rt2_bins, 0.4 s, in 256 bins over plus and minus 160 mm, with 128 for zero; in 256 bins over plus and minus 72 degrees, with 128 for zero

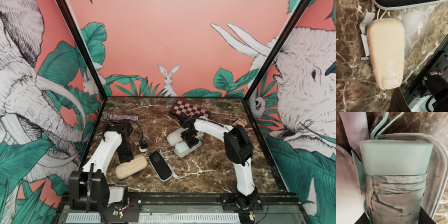R 311 -56 34, -3 -1 -100, -86 -51 3, 49. L 174 282 116, -13 -6 -99, -91 -40 14, 0. Camera -129 87 894, 63 -2 -78, 0 -100 2

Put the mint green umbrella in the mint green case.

0 128 128 127 128 128 128 238 128 128 128 128 128 128 255
